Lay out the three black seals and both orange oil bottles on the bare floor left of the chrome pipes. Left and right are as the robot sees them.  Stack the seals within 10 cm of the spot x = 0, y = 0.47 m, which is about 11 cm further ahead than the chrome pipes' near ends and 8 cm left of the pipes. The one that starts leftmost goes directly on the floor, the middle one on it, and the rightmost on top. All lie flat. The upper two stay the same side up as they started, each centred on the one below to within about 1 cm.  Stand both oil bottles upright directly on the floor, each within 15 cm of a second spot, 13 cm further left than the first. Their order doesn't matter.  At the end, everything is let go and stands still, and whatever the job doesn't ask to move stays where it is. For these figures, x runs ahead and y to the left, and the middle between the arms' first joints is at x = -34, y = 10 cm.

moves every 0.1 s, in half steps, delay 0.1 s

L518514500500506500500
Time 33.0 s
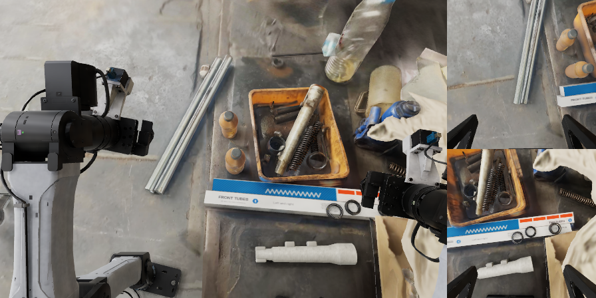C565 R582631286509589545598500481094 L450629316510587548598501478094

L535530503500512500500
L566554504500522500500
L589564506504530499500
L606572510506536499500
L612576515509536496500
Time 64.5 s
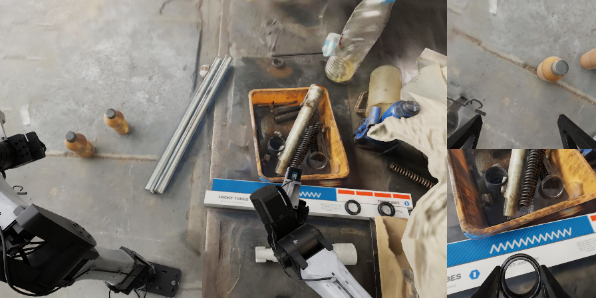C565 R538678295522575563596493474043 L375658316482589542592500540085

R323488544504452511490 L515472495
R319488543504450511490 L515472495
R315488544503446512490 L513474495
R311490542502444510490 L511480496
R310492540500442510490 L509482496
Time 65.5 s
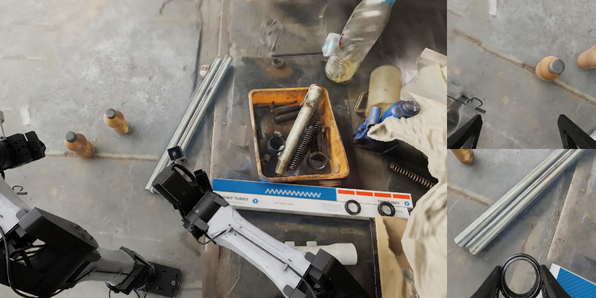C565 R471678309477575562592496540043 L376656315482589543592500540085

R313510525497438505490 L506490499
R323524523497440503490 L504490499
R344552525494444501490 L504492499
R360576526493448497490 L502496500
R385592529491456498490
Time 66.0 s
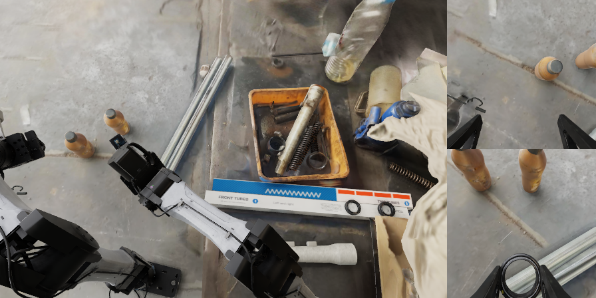C565 R437680318455572552574497567043 L377655315482588543592500540085

R404600531491464498490
R444574514491474498490
R471544498492482500490
R492518490492488500490
R491500496495492505490
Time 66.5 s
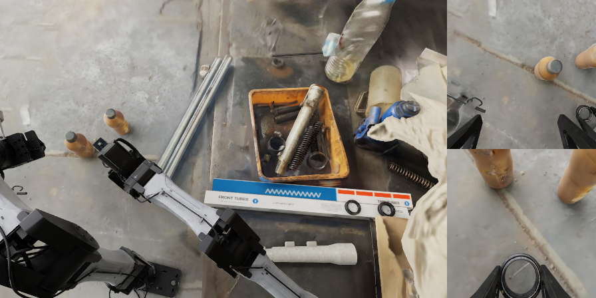C565 R423694322450575543562496578043 L377654315482588543592499540085

R490498500497494507490
R490498500497496507490
R490498500497496507490
R490498502497496507490
R490498500497496507490
R490498500497496507490
R490498500497496507490
R490498500495496507490
R490498500495496507490
R490498502497496507490
R493498504497496507490
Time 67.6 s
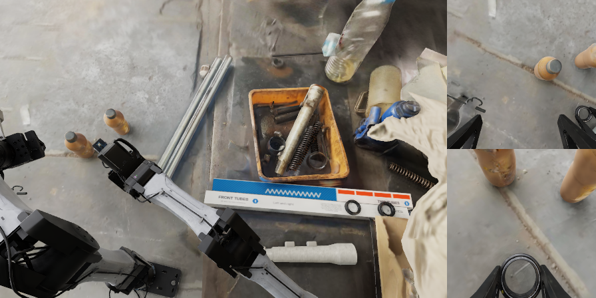C565 R423694321450576542561497579043 L377654315482588544592500540085

R493498504499498504490
R493498504
R493498506
R493498504499498504490
R493498504499498504490
R493498504497498505490
R493498504497498505490
R493498504499498504490
R495502503
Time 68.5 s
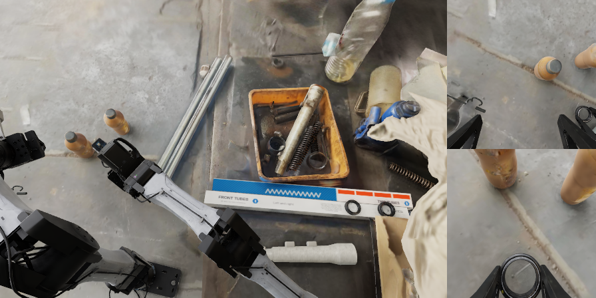C565 R423694321449575542561497579043 L377654315482588544592500540085

R495506503
R494506501
R494512501
R495518503
R495520503
R495526503
R496534501
R496534501
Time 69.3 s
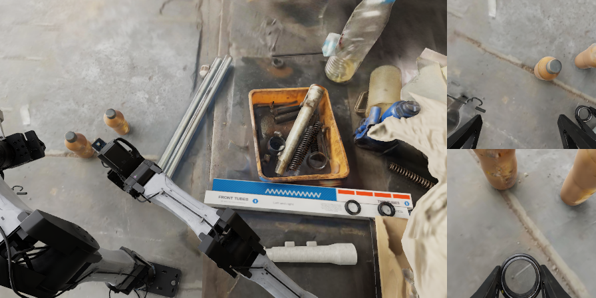C565 R423694322449575542561497579043 L377654315482588544592500540085

R494534501
R500500500500500500490
R500500500
hold
hold
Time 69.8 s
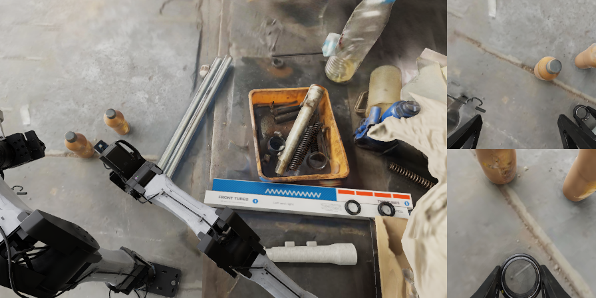C565 R423696321449575542561497579043 L377654315482588544592500540085

hold
R500508500
R500514500
R498514500
R496514501
R492514502499498504490
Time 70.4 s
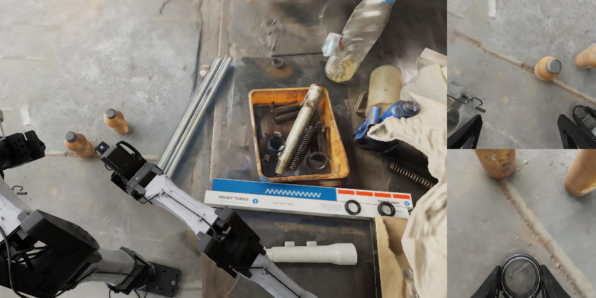C565 R424698321450577541561497579043 L377654315482588544592500540085

R494516501
R492518502
R492522502499498506490
R493520504499498506490
R492524502499498506490
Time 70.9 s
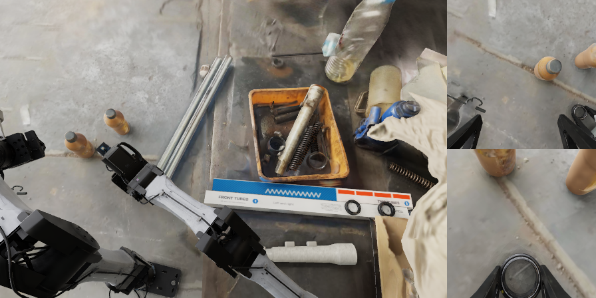C565 R424700321450576541561497579043 L377654315482588544592500540085

R491518504499498506490
R491516506499498506490
R491518506499498506490
R493526504497498505490
R495530503
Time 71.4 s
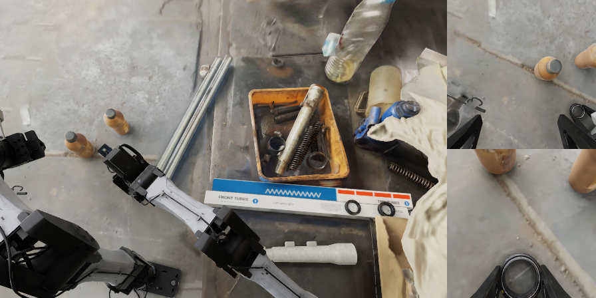C565 R423701321449575542561497579043 L377654315482588544592500540085

R497536503
R497542503497498503490
R498546502
R500550502
R498550502
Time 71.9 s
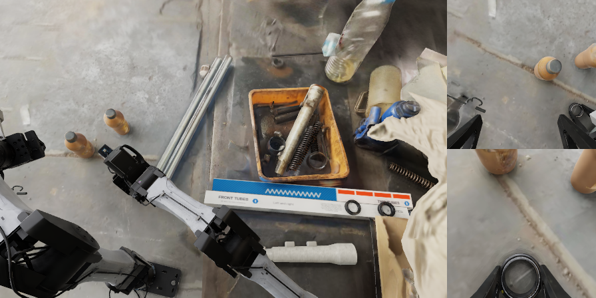C565 R423703321448575542560498580043 L377654315482588544592500540085

R499544504
R498552502496498501490
R500558502
R500500500500500500490
R500500500
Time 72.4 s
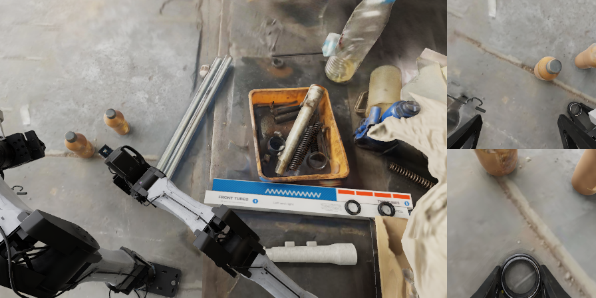C565 R422703322447573542560498580043 L377654315482588544592500540085

hold
hold
R500502498498500500524
R500502500498500500524
R500502498500500500518
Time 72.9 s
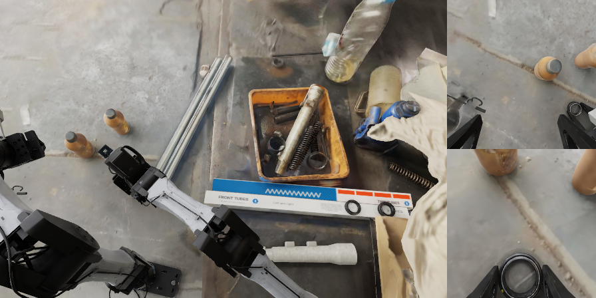C565 R422703322447573542560498580056 L377654315482588544592500540085

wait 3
R511482494498500498500
R521462485
R544426468496512499500
R560388455498524500500
R576356453501542504500
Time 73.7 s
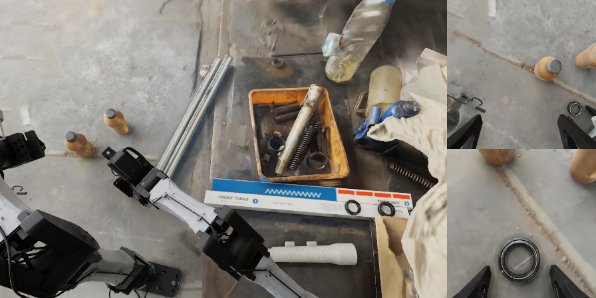C565 R428702318451577541562497578065 L377654315482588544592500540085

R582338452504554509500
R606368453504562509500
R634410457502568508500
R659460468499570504500
R667482477498570502500
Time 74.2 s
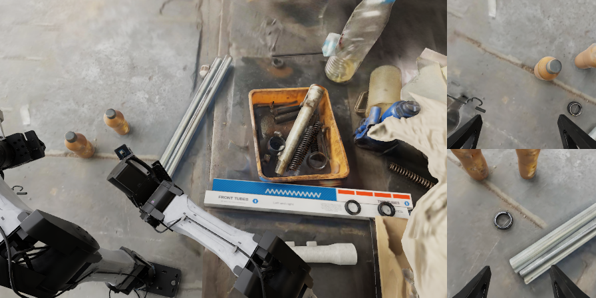C565 R448678308464575556583498556065 L377654315482588544592500540085

R668488483501568504500
R667482487503568505500
R670478490506568507500
R671476488506568507500
R672482484505568505500
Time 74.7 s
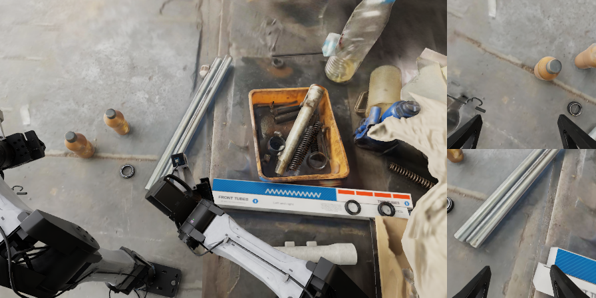C565 R480677302488576564598497521065 L377654315482588544592500540085

R674486479505566503500
R675490477504566501500
R677492475504566499500
R676492473504566499500
R676492471504564499500
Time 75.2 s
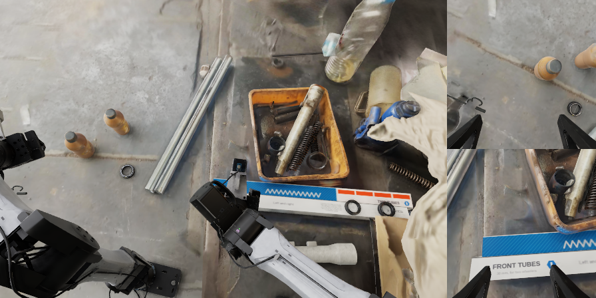C565 R513675298512575565598499482065 L377654315482588544592500540085

R677494466502564498500
R675494465501562496500
R672496463499560494500
R672500461499558494500
R669500460496558493500
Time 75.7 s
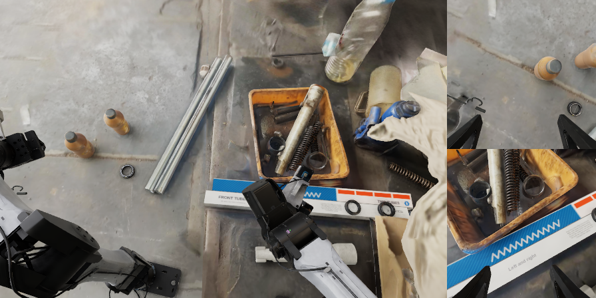C565 R547674293537574556583501445066 L377654315482588544592500540085

R665500461496556493500
R653516471494556493500
R645534481492554491500
R619554503492550493500
R600568520493546495500
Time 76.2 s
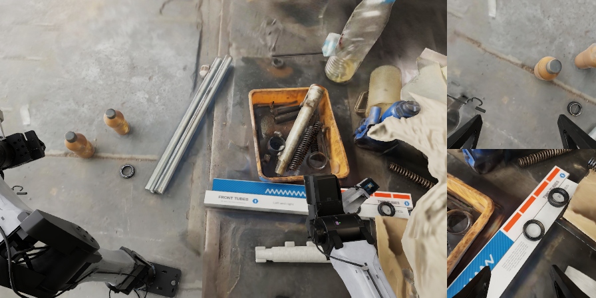C565 R580677288557575534553498415066 L377654315482588544592500540085

R560548522499530494500
R532518518505516495500
R513490514511508494500
R508488509507506494500
R507490503505506495500
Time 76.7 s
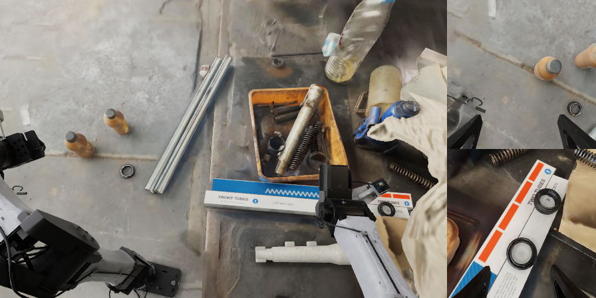C565 R589685290562575522540494409066 L377654315482588544592500540085

R509490502503506495500
R507490503503504495500
R507490503503504495500
R507492503503504495500
R506492501503504495500
R506492501503504495500
R506492501503504495500
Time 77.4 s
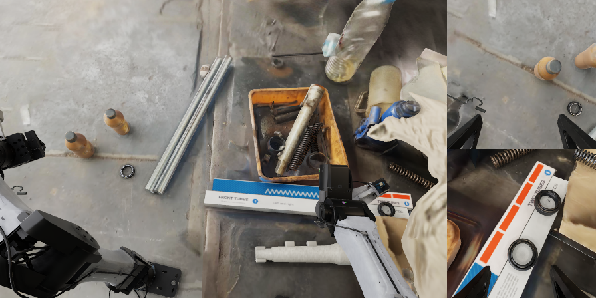C565 R589685290562575523540494409066 L377654315482588544592500540085

R506492501501504496500
R506492499
R506492499501504496500
R506492499501504496500
R506492499501504496500
R506492499501504496500
R506492499501504496500
R506492499
R504494499
R502496502
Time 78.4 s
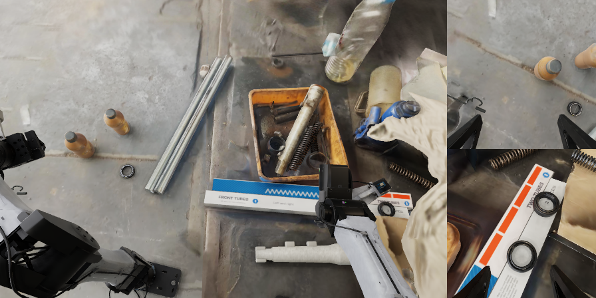C565 R590685290563574522539495408066 L377654315482588544592500540085

R502496502
R502496502
hold
R504500501
R509506502
R509508502
R511512504
R513518501
R512520499
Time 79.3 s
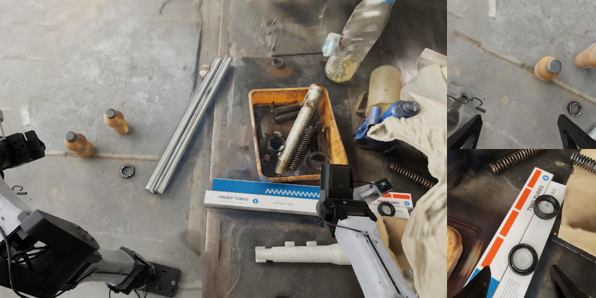C565 R591684291564573523538496408066 L377654315482588544592500540085

R510526498
R500500500500500500500
R500500500
hold
hold
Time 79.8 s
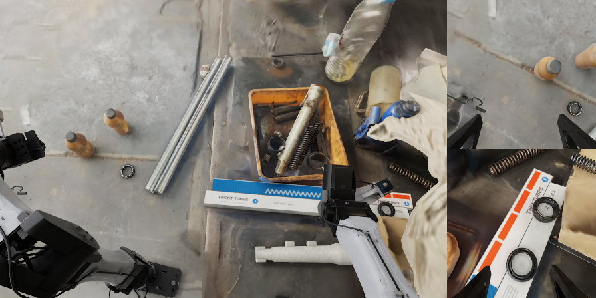C565 R592685291565573523537496407066 L377654315482588544592500540085

R502504500
R502510500
R502514500
R502520500
R503526497
R503528497
R505530497494498501500
R506530499
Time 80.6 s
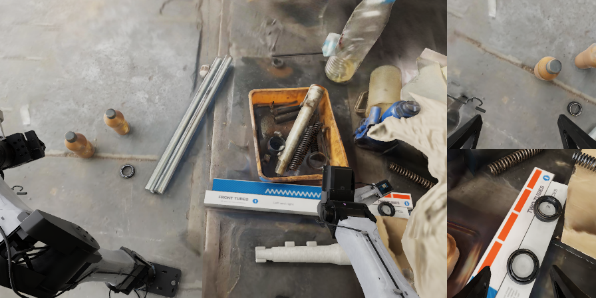C565 R592687291565572524537498407066 L377654315482588544592500540085

R503528497
R503530497
R502532498
R502530498
R502532500
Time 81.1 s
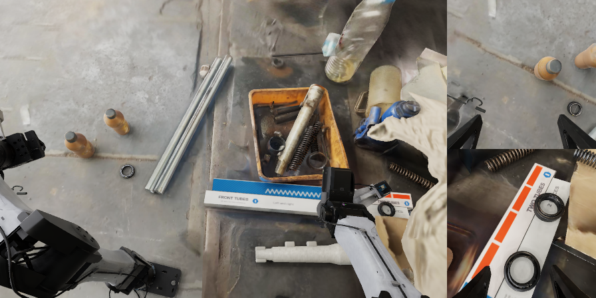C565 R593690291565572523537497407066 L377654315482588544592500540085

R504530499
R503530497494498501500
R502530498494498501500
R502532498495496503500
R502530498495496503500
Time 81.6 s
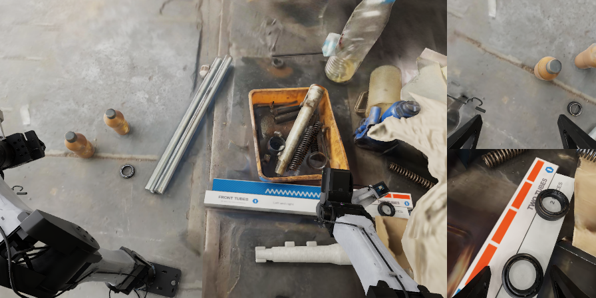C565 R594693291565572523537496407066 L377654315482588544592500540085

R503532495495496503500
R501536496495498503500
R500500500500500500500
R500500500
R498500498
